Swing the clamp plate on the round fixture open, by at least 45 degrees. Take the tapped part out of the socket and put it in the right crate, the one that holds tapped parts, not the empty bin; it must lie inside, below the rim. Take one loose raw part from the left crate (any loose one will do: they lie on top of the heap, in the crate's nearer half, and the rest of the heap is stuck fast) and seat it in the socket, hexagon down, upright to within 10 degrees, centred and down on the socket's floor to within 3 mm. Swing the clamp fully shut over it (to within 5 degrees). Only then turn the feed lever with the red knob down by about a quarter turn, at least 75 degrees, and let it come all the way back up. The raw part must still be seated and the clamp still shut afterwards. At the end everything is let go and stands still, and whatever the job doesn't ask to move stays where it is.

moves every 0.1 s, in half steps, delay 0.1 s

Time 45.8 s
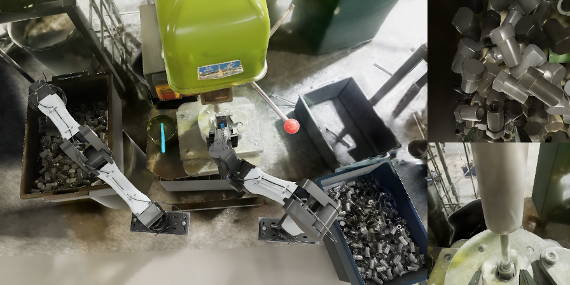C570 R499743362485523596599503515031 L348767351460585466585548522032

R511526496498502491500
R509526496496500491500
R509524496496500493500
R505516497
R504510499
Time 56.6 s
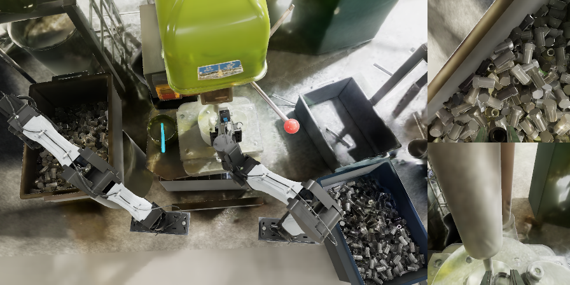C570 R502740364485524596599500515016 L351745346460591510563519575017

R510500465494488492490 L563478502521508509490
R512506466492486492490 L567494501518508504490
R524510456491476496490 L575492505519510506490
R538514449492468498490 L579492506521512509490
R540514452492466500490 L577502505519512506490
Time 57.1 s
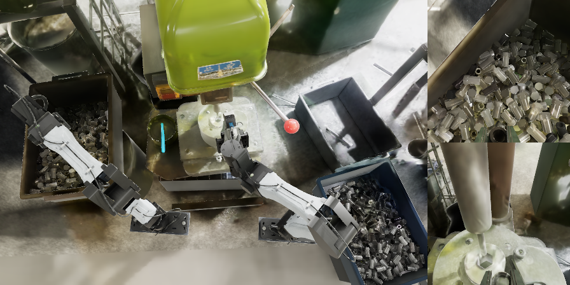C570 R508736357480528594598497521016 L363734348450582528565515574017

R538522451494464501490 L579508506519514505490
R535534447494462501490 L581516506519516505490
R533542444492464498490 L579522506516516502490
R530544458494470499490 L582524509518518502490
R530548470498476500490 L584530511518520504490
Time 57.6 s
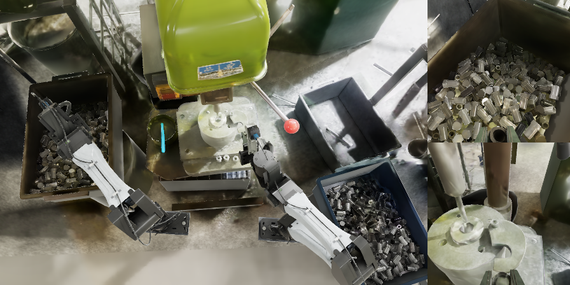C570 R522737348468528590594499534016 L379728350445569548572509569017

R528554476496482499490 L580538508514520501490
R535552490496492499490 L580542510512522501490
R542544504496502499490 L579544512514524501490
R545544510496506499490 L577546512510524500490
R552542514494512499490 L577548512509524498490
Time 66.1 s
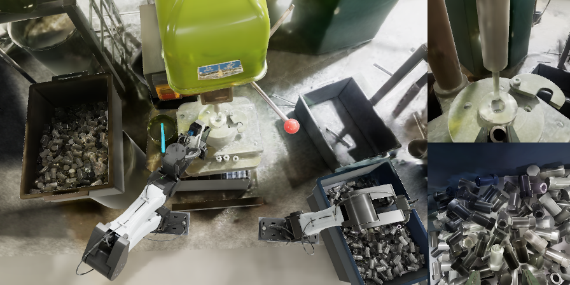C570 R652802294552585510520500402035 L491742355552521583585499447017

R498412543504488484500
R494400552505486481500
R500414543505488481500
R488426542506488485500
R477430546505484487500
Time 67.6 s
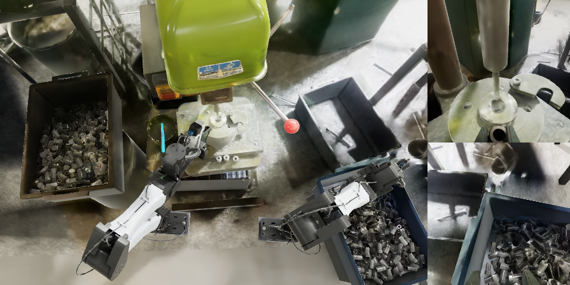C570 R639766321563568537551500414035 L491742355552521583585499447017

R442476536507480489500
R434482538506478491500
R425474548509474488500
R445480533508482492500
R442486530508480492490
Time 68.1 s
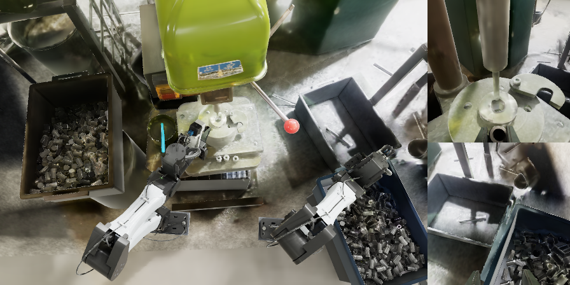C570 R628758330561561551564500423035 L491742355552521583585499447017

R433488532508478492490
R419482541511472488494
R444484528510480492500
R443490524510480492482
R432492527510476492482
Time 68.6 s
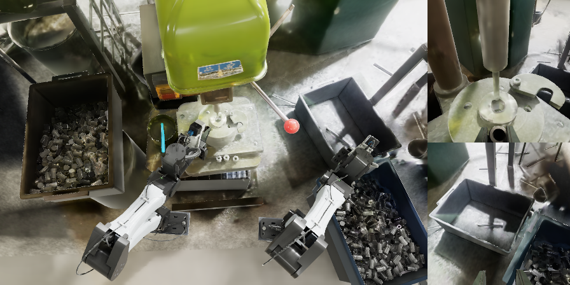C570 R617754338556554563575500433020 L491742355552521583585499447017

R416488534510472490492
R414486534512470491494
R416490528512470493494
R419496522512472493500
R415496521513470495500
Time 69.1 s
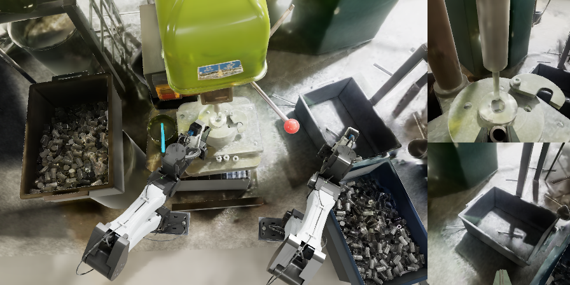C570 R601750345544546577587500450000 L491742355552521583585499447017

R411498520512468494500
R414498517511470496500
R412498515511470496500
R411500512513468497500
R416502509511470496500
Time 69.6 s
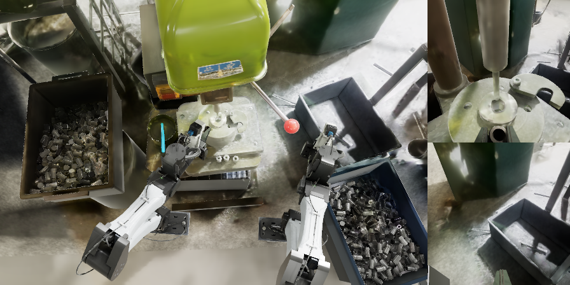C570 R584747351527537589596500471000 L491742355552521583585499447017

R414504507511468498500
R412502508510468500500
R417502505508468500500
R415504503508468500500
R411504502508466500500
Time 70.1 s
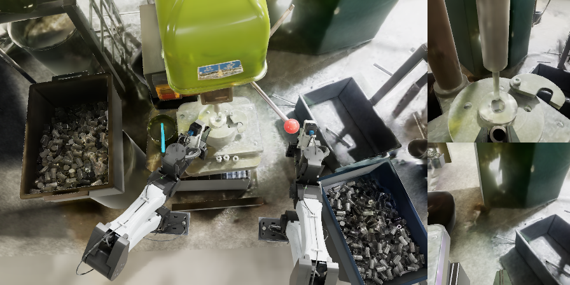C570 R567745354507530595600501492000 L491742355552521583585499447017

R416508501506466501500
R414512499502466500500 L506500512499500496490
R410514498502464500500 L510500521498500491490
R415510497502466500500 L513508524494500490490
R415508495502466500500 L514508528493500488490
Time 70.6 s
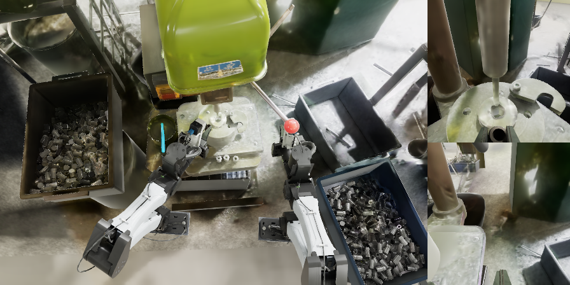C570 R550743356485525596599501516000 L492741356552519583585498447017

R415506495504466501500 L514502530493498484490
R417500495504466501500 L512498529493498484490
R442500493504476501500 L509494523494498488490
R450494495504478501500 L507486522496498489490
R454486495506480501500 L509480523499500487490
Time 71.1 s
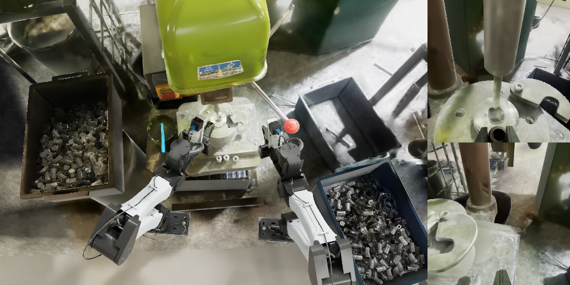C570 R536745356466525591594501535000 L494745360553520583585491448017

R451488497506480501500 L509478525501500488490
R457480498508484502500 L509476525500500490490
R463476500508486502500 L509476523502500490490
R469476501507488504500 L510474521502500490490
R471474501509488504500 L509476523502498490490
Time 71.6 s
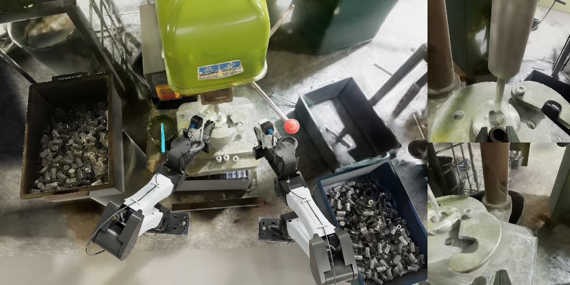C570 R530746356458526587590501544000 L495746361553519583585487449017

R469476499507488504500 L511476523502500490490
R469476499508488502500 L513476524502500490490
R473476500508490502500 L513476522500500492490
R480476499508494502500 L512476519500500492490
R486478499508496502500 L512476519502500492490
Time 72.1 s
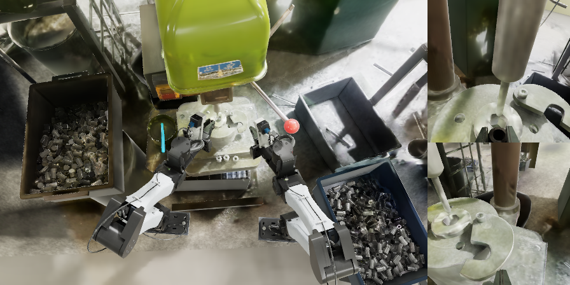C570 R526746356453525585588501548000 L495746362552518583585486449016

R488476499507496504500 L512476519501500494490
R490476500507498504500 L512476519501500494490
R490476500508498502500 L512476519501500494490
R494480501506498501500 L512476519501500494490
R498486501 L512476519501500494490
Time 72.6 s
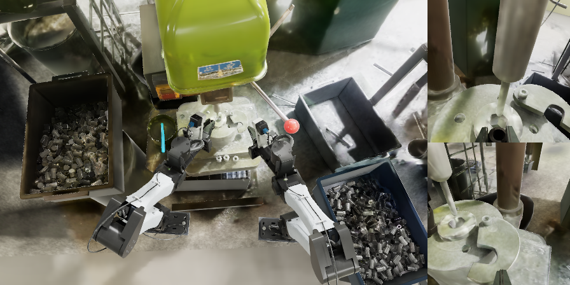C570 R525745356451524584587501550000 L495746362552518583585485450016

R500490500 L512476519501500494490
R500492500 L512476519501500494490
R500494500 L512476519501500494490
R500496500 L512476519501500494490
L512476519501500494490
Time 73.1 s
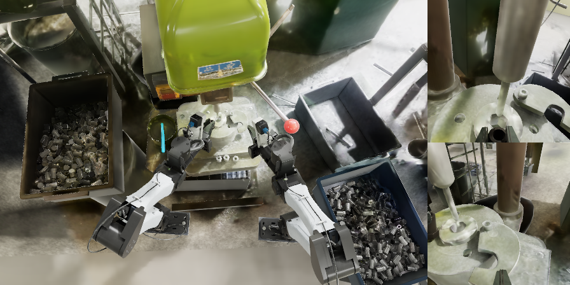C570 R524743356451522584587500550000 L495746362552518583585485450016

L512476519501500494490
L512476519501500494490
L510476519501500494490
L507482512
L503490505500500498490
L502496500
L499500498500500500490
L495490497507496504490
L493482496517494506490
L494476501521492505490
L497480503519492506490
L500492508513492505490
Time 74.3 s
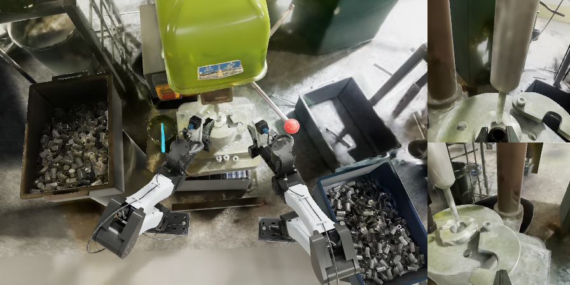C570 R524743356451522584587500550000 L494742362552510585586489449016

L506504512508494502490
L504516511
L506522510499498504490
L507516512501498502490
L508516510
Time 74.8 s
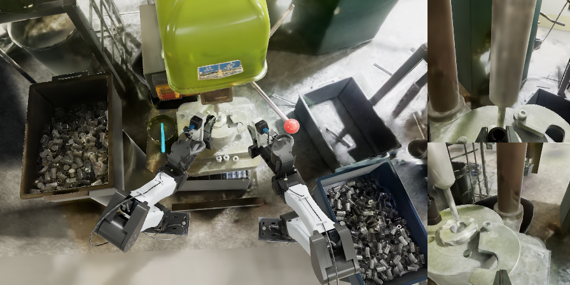C570 R524743356451522584587500550000 L495740364550503587586491450016

L505516505
L503510503
L501506502
L501506502
L501508502
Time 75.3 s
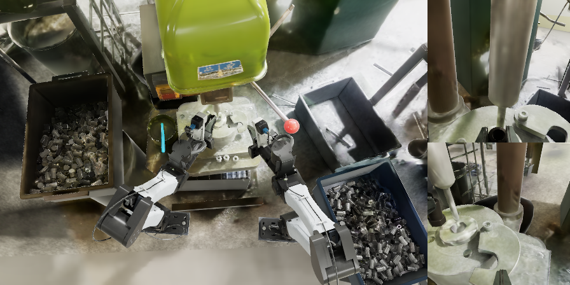C570 R524743356451522584587500550000 L496741365550503587586491450016

L501506502
L501504502
hold
hold
hold
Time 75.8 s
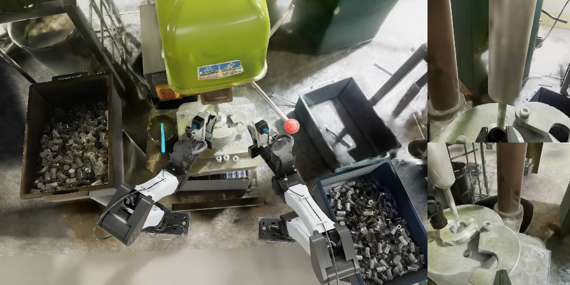C570 R524743356451522584587500550000 L496742365549505587587492451016

hold
L505500505502498500490
L508504508
L512508511503496503490
L511504513505496505490
L511502515505494505490
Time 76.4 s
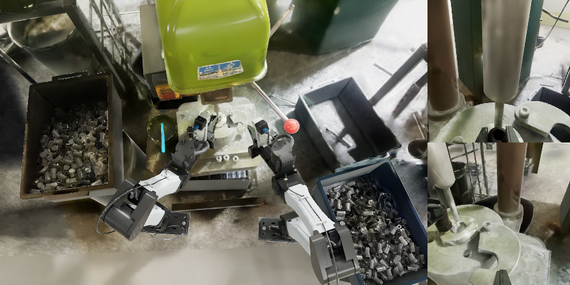C570 R524743356451522584587500550000 L498744365549505587587494452016

L510498517505494503490
L509500516501496502490
L504504511497496503490
L501510506493498504490
L501514504491498504490
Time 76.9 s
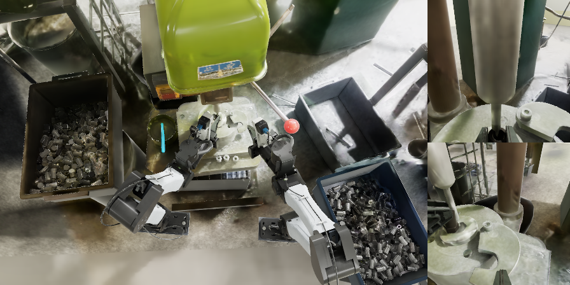C570 R524743356451522584587500550000 L499745367547504588589496454016

L498518501489498504490
L498518500491498504490
L498516500491498502490
L498518500491498502490
L496518499491500502490
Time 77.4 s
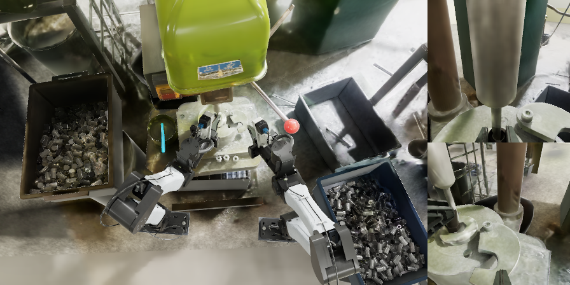C570 R524743356451522584587500550000 L499745367546506589589497454016

L498518500491500502490
L498518500491500502490
L498514500494500501490
L496514499
L498514500
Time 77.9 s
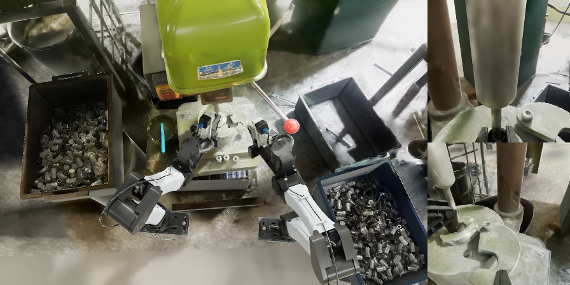C570 R524743356451522584587500550000 L499745368546506589589497454016

L499514498
L501516502498500500490
L505520505500502500490
L506526508
L505528505
L499528504495498503490
L494528507495494503490
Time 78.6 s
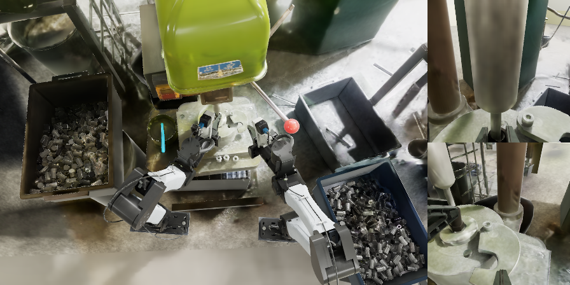C570 R524743356451522584587500550000 L500745369546504589589496454016

L497526503495498503490
L500524498498500501490
L505510495502504500490
L508506494502506499490
L501506496502502500490
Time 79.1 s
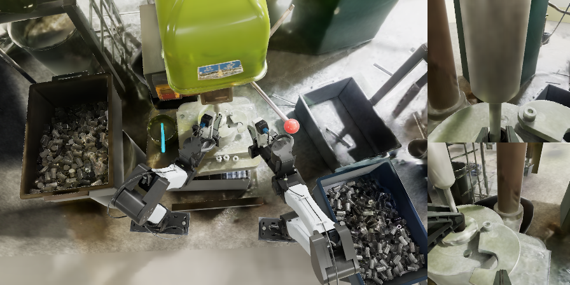C570 R524743356451522584587500550000 L500748369546506589589496454016

L496506499502498500490
L490518498500496502490
L486526497497496503490
L487534495495496505490
L488540491492498506490
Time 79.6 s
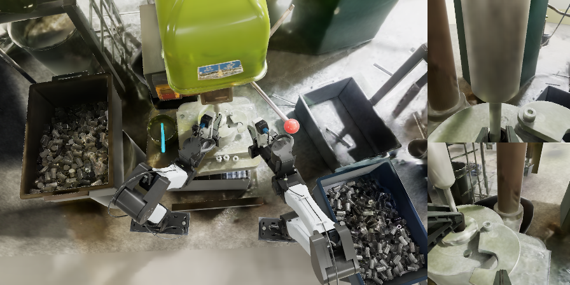C570 R524743356451522584587500550000 L500748369546505589589496454016

L490546490490498506490
L491550486488500507490
L491556486488500509490
L491558486488500509490
L491562488486500509490
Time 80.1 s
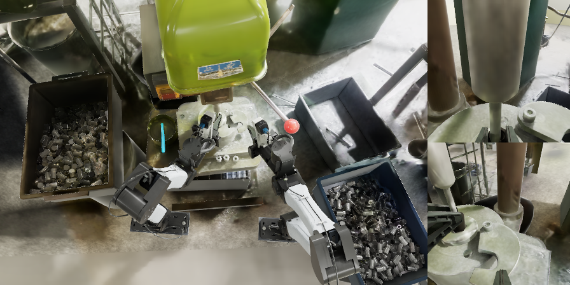C570 R524743356451522584587500550000 L500748369546504589589496454016

L491562488486500509490
L491562488486500509490
L491562488485500511490
L491562488485500511490
L491562488483500510490
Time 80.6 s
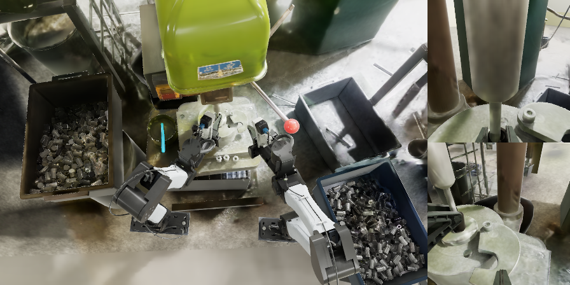C570 R524743356451522584587500550000 L500748369546503589589496454016

L491562488483500510490
L491562488483500510490
L491562488483500510490
L493562488483500510516
L493560488483500510516
L491560488486500509513
L483560492484496509500
L483562492484496509500
L483562492484496509500
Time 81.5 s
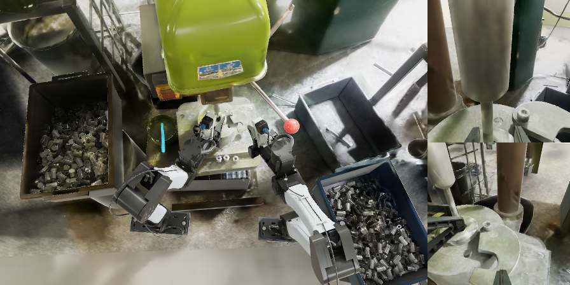C570 R524743356451522584587500550000 L502747368547503588588496453030

L483532486490496506500
L480502481495496503500
L478482479500496500500
L470472469500498498500
L463458463503500497500
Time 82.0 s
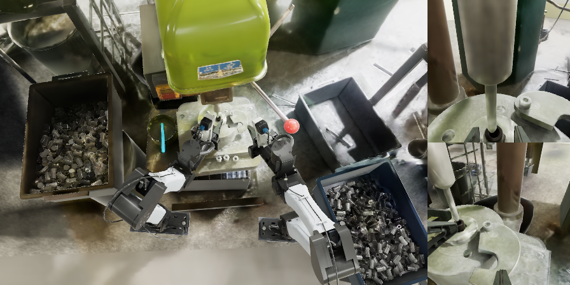C570 R524743356451522584587500550000 L499749366547510588588497454031

R499500506494508509500 L446448457505506497500
R497500512486516515500 L433442462504510499500
R501500513488516516500 L457452472507512497500
R506504518483522521500 L466450468508518500500
R506512520476528523500 L457464463503522507500
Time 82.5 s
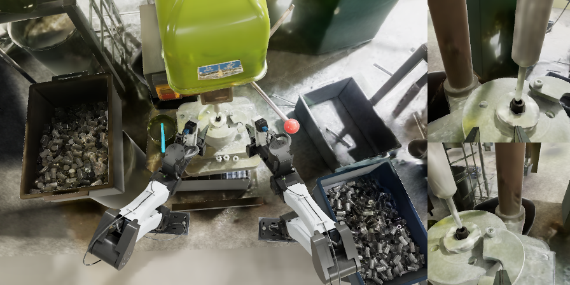C570 R523742357453521585588506547000 L487746359545518587589495455031

R504510519479526522500 L462454469507520504500
R508508520478528524500 L466438468514526503500
R509510523476532525500 L463440465509528506500
R508510520479528522500 L471428473515526506500
R510508521481528522500 L481414475523530505500
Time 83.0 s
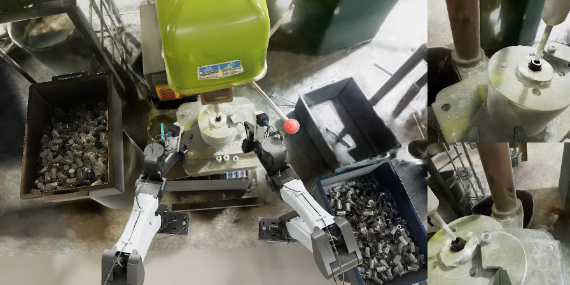C570 R522742359461527588591523534000 L473749352548532582587491452031

R510510517481526520500 L482424473521530507500
R509510516481524520500 L479432475521528509500
R507510514484522517500 L488430479524528510500
R507510512487518513500 L499434487526524510500
R505510515483522519500 L508440494529520509500
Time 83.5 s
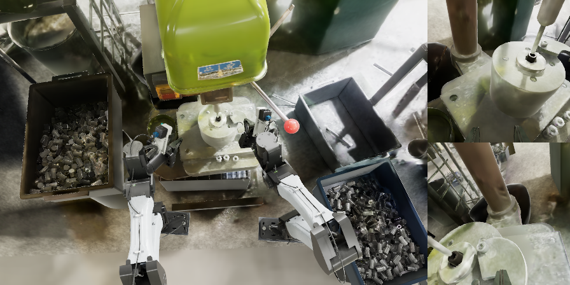C570 R522742362468531589591535520000 L466745347554535576583489446031

R504510519476528523500 L509446498527516508500
R503510523475532527500 L506452501523510505500
R505506524477536530500 L503452505521508505500
R508508520480532526500 L503454505521506505500
R508508518480532526500 L501452504521506507500
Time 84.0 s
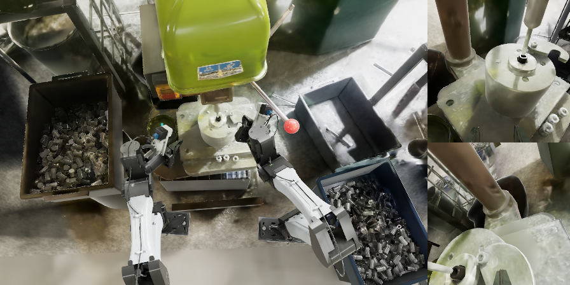C570 R521742365476540588588548502000 L467743346558533574580491441031

R506510520480532526500 L501462504517504506500
R504508517482528523500 L499474504514502503500
R506510512488522516500 L500488502506502501500
R507510506491514510500
R507512504495510505500
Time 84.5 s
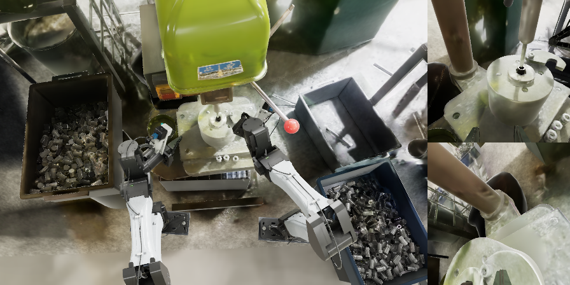C570 R521742367482546587580559485000 L467738347559528575579499438031

R507512504496508501500
R507512504496506499500
R507512504496506499500
R505510503
R503506503
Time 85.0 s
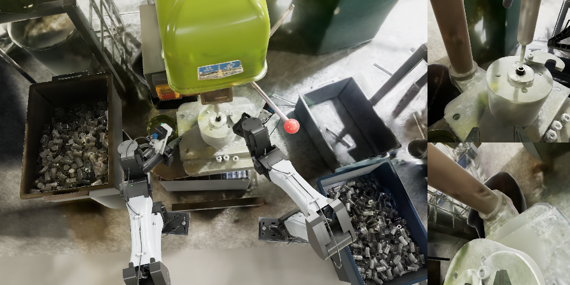C570 R521743368484547587578560482000 L467737347560528575579499438031

hold
hold
hold
hold
R500524502493500496500
R497548503487500493500
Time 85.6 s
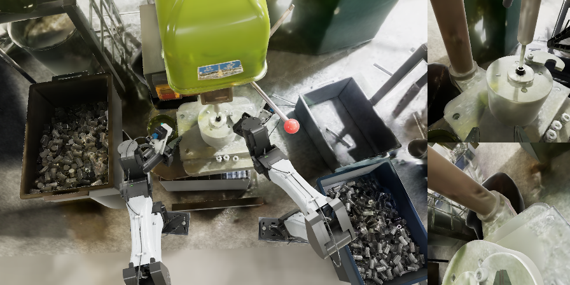C570 R522744368485548586578559481000 L467737347560528575579499438031

R497558503486500491500
R500552502487500493500
R505550489487498493500
R507562479485498492500
R506568464484498490500
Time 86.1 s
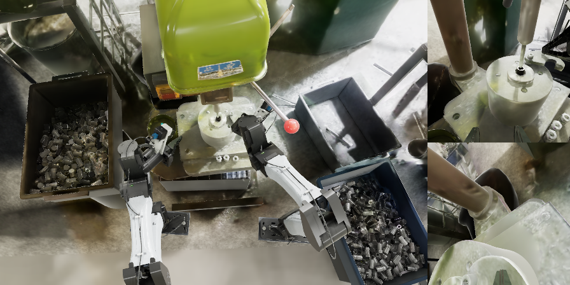C570 R521748370487552585580556478000 L467737347560528575579499438031

R505574454482498490500
R497572444482498490500
R490570436482496490500
R478556444485496492500
R468542454489494495500
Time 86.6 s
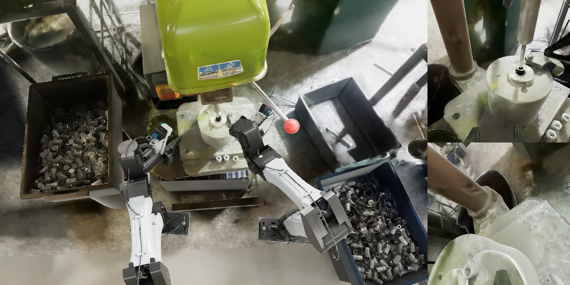C570 R519748367490551585580555477000 L467737347560528575579499438031

R463536465490494498500
R459528474490496498500
R458530484490498498500
R461532493492498498500
R465532500493498496500
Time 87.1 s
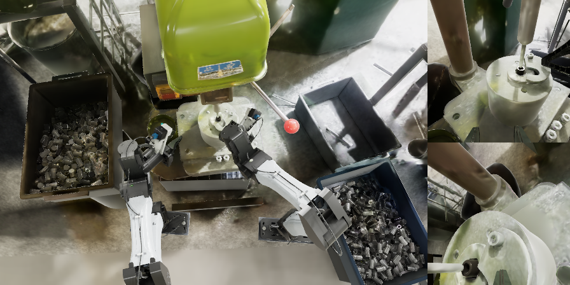C570 R510748363488552585580555478000 L467737347560528575579499438031

R466534506493498496500
R471532510493498496500
R477530511493498496500
R485508505494498499500
R490488498496496499500
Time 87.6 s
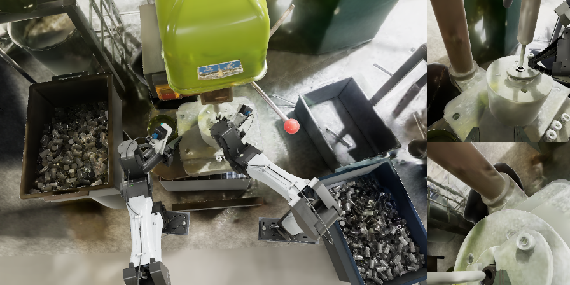C570 R504748367488552585580555477000 L467737347560528575579499438031

R496472493500496502500
R495458495503496505500
R505454479507488504500
R519452463510480502500
R534460440511470496500
